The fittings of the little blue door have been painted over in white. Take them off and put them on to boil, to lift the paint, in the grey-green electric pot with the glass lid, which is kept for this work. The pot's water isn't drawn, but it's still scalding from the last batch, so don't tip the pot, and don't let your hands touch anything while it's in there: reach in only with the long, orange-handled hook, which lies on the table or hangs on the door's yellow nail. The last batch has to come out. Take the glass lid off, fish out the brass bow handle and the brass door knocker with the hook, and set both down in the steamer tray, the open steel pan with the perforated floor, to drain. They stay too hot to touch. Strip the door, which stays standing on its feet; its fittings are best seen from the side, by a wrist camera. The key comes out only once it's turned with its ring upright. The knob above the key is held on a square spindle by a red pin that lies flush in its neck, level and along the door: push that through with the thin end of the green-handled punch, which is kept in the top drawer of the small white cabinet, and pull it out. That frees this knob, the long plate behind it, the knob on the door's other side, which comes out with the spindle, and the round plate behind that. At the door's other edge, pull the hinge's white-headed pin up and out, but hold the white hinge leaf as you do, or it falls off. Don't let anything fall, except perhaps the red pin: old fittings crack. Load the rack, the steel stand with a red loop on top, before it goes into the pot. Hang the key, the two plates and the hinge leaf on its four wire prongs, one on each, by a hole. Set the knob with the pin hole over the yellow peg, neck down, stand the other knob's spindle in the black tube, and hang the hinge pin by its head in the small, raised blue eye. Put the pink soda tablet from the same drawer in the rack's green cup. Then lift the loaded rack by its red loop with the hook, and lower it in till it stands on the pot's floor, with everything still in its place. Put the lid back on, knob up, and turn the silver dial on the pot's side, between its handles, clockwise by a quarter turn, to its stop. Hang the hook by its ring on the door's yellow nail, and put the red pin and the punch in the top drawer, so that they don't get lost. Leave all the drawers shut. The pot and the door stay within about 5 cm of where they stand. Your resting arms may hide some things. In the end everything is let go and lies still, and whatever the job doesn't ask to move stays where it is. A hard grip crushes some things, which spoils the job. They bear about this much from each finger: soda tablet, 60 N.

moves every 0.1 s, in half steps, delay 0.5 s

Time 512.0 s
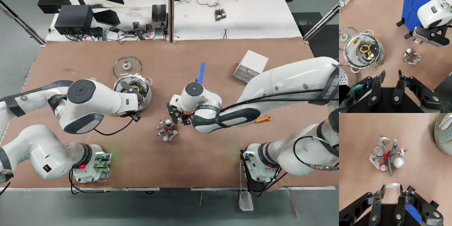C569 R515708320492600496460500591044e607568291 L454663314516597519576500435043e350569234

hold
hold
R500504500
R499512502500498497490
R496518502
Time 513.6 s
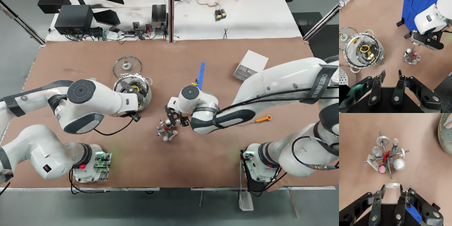C569 R513712320494600498459500591044e604570293 L454663314516597519576500435043e350569234

R497504500
R497504500
R497504500
R497504500
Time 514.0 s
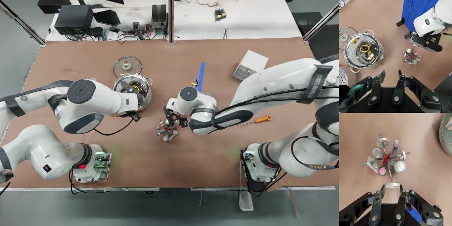C569 R512713318494600498459500591044e602571294 L454663314516597519576500435043e350569234

R497504500
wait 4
R498500496
R493504493
R490506490
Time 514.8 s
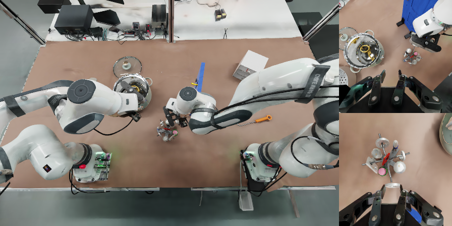C569 R511713319494600497459500591044e602571294 L454663314516597519576500435043e350569234

R488508489
R487510491
R487510491
R487510491
R487512491
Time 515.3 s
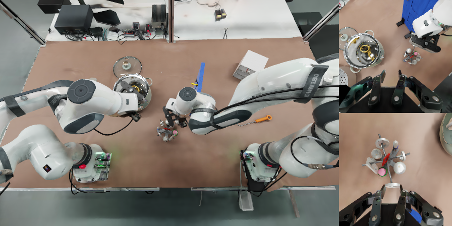C569 R511714318494600497459500591044e601572294 L454663314516597519576500435043e350569234

R489512492
R487512493
R491508496
R494504498
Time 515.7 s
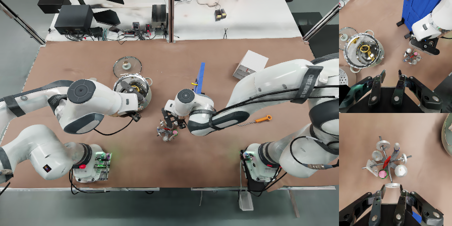C569 R509715317494600497459500591044e600573295 L454663314516597519576500435043e350569234

hold
hold
hold
hold
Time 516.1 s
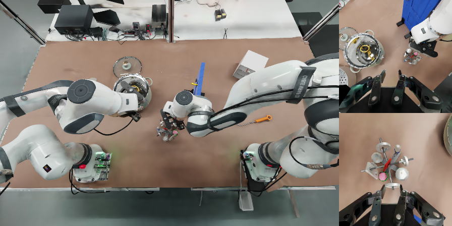C569 R508717315494600497459500591044e598574296 L454663314516597519576500435043e350569234

hold
R501500498500498500514
R501500498500498500510
R501500498500500500510
R503500500
R502500501
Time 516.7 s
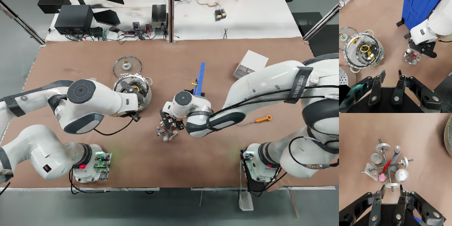C569 R507717315494600497459500591044e597574296 L454663314516597519576500435043e350569234

hold
hold
hold
hold
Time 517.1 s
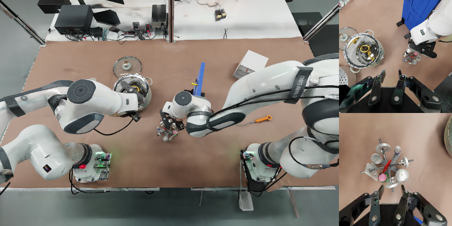C569 R507717315494600497459500591054e597574296 L454663314516597519576500435043e350569234

hold
hold
hold
R503486500
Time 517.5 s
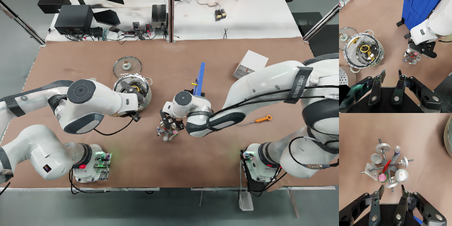C569 R507717315494600497459500591053e597574296 L454663314516597519576500435043e350569234

R506472502
R509452504
R515432506
R528406506
R538388503
R560384482
R579392459
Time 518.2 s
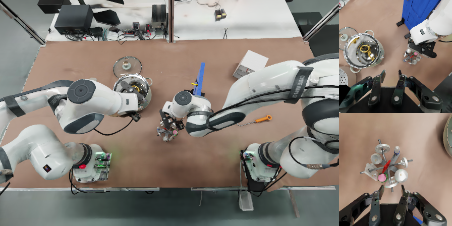C569 R506717316494600497459500591053e598574296 L454663314516597519576500435043e350569234

R595414438
R604432427
R604446427
R609454435500502497500
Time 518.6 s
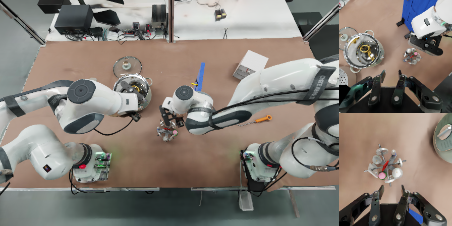C569 R506706318493600498460499592053e603570291 L454663314516597519576500435043e350569234

R610456444500506497500
R596462456500506497500
R599464468501512496500
R606466476501520496500
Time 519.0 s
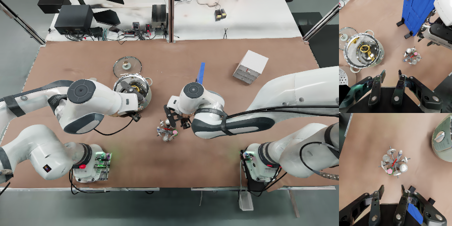C569 R514695311493600497460500592053e613564280 L454663314516597519576500435043e350569234

R592474482500518497500
R600476496500528497494
R605480505500536497494
R594482506500534497494
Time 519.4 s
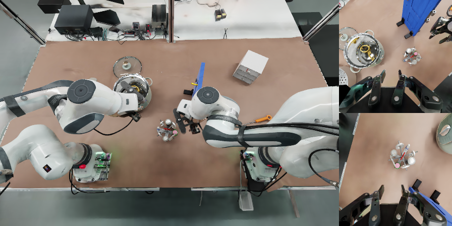C569 R526690304494600497463500593053e623560268 L454663314516597519576500435043e350569234

R597484513501538496500
R594484514501538496500
R588486515500536497500
R581486511498532499494
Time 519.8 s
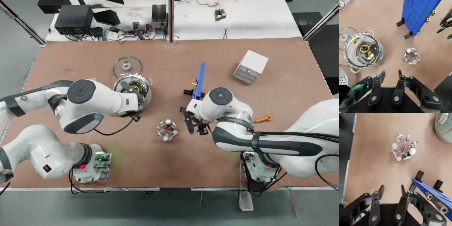C569 R537687304496600498473501596050e632560259 L454663314516597519576500435043e350569234

R572488510498528499494
R563488506498524499495
R553490502500522500500
R546490498500518500500
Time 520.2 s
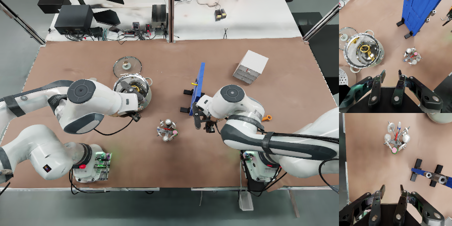C569 R548686307498600500490500600047e638561253 L454663314516597519576500435043e350569234

R538492495497514500500
R536492494497512500500
R538492495497512500500
R538492495497512500500
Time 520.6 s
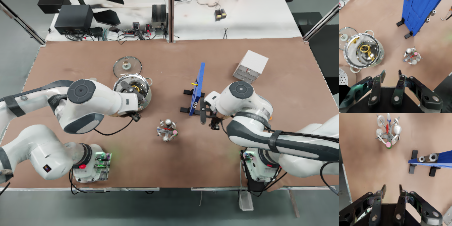C569 R555685310500600500503500600041e642562248 L454663314516597519576500435043e350569234

R540492497497512500500
R534492495499510502500
R527492493499508502500
R524492490499506502500
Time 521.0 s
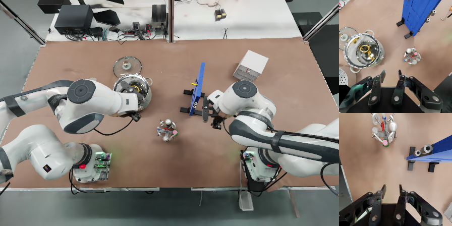C569 R558685311500600501509499600041e644563246 L454663314516597519576500435043e350569234

R521492491
R520494490
R520494490
R520494490
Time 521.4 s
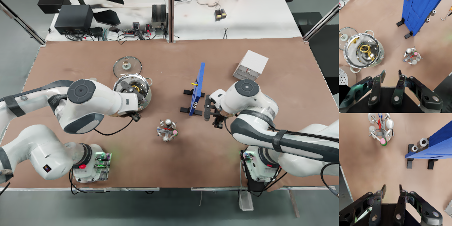C569 R561684312501600501512499599041e644563245 L454663314516597519576500435043e350569234

R520494490
R520494490
R517494493
R514494495
R507496497
hold
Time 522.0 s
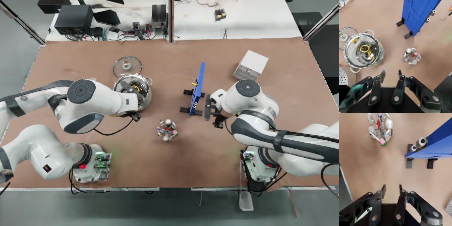C569 R561684312501600501513499599041e645564244 L454663314516597519576500435043e350569234

hold
hold
hold
R502502504498500499500e492498501
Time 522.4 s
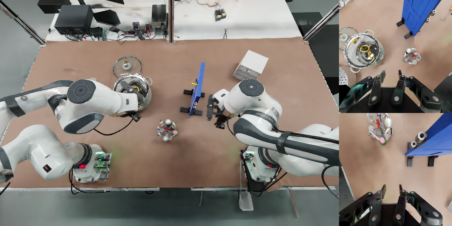C569 R563684311500600500516500599041e647565242 L454663314516597519576500435043e350569234

R513508519496512499500e484496505
R531514542491530499500e471492513
R552522565487552498500e456486527
R574532586482574497500e444480543
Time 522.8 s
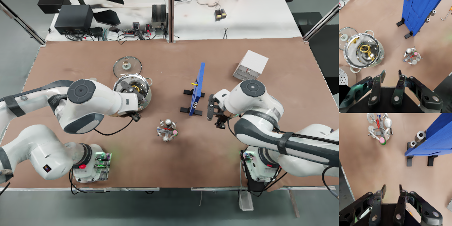C569 R563683311500600501516500599041e647565241 L454663314516597519576500435043e350569234

R594544598477592498500e435476566
R614554605470606498500e429470592
R634564605466620500500e430468614
R653570599461630499500e438470633
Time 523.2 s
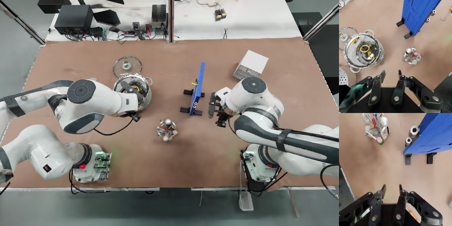C569 R566684314500600499523501597041e645565241 L454663314516597519576500435043e350569234

R668574585461638499500e455472648
R679574570458642500500e475478654
R685572552457644501500e498484656
R687572532459642502500e519490655
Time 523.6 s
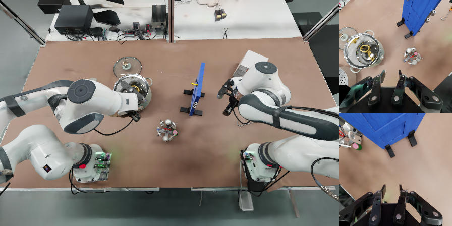C569 R583688328498600491564508576041e638564243 L454663314516597519576500435043e350569234

R685572510458640504500e539496647
R676570489458634504500e556502634
R663568472458626507500e569506619
R643564460460614508500e577510602
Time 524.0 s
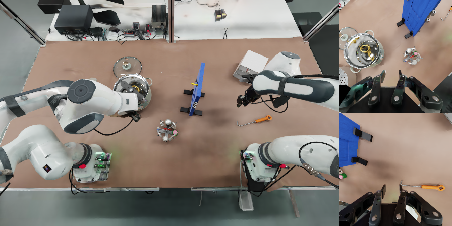C569 R612696339487597480598516514041e631561256 L454663314516597519576500435043e350569234

R622558455464600509500e578512586
R598552457467584508500e574514571
R573544464473566507500e564514559
R548536475478546506500e549512548
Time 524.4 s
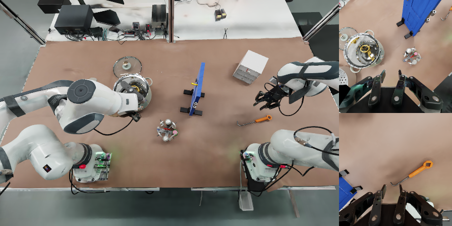C569 R641704339469593479581515444041e633560271 L454663314516597519576500435043e350569234

R525528489483528503500e536510539
R512522497486514502500
R506518502489508502500
R505516504492506501500
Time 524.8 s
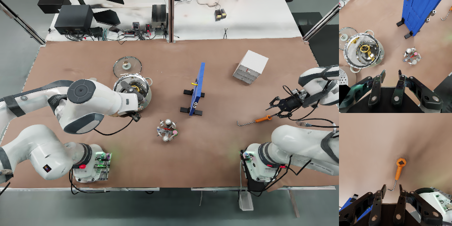C569 R660711331456589486543507410041e641560279 L454663314516597519576500435043e350569234

R505518504492504501500
R504518501492504501500
R504518501492504501500
R504518501492504501500
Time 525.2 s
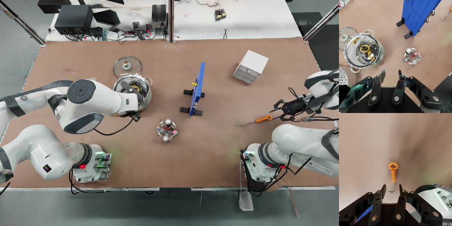C569 R664712329453587488530503405041e644561281 L454663314516597519576500435043e350569234

R504518501492504501500
R504518501492504501500
R504518501492504501500
R504516501494502501500
R504512501
R503508500
R503504500
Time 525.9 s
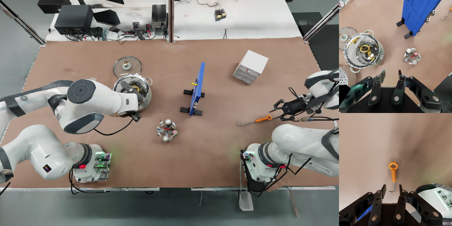C569 R664712329452587488529503404041e645561281 L454663314516597519576500435043e350569234

hold
hold
R496512499
R488524496
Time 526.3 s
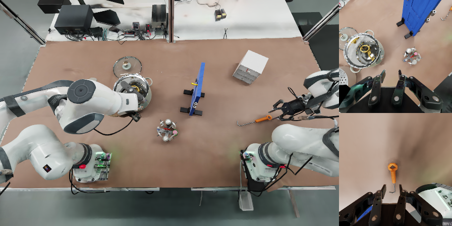C569 R664714329451586487528501404041e647561284 L454663314516597519576500435043e350569234

R477540494
R470554491
R465560487
R466560485
R477544488
R481538489
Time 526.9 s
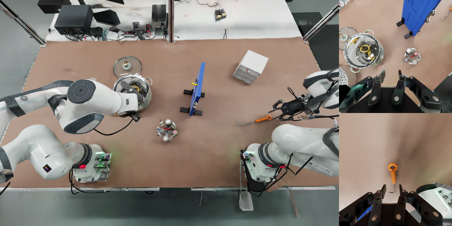C569 R664715329451586487527501404041e647562285 L454663314516597519576500435043e350569234

R484532491
R484530491
R485528489
R487526488
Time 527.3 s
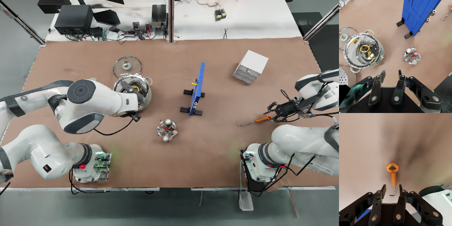C569 R659722328451586486526499403041e650563290 L454663314516597519576500435043e350569234

R487524488
R487524488
R487524488502496497500
R490518490502496497500
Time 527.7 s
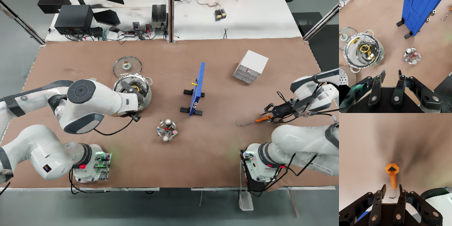C569 R657726328451586486526499403041e652565294 L454663314516597519576500435043e350569234

R493514490502494497500
R496510492504496498500
R497506493504496498500
R497506493504496498500
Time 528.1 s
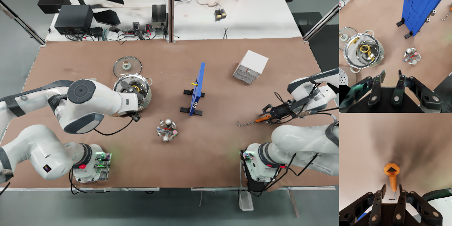C569 R656729328451586486526499403041e653566296 L454663314516597519576500435043e350569234

R497506493504496498500
R497506493504496498500
R497506493504496498500
R497506493504496498500
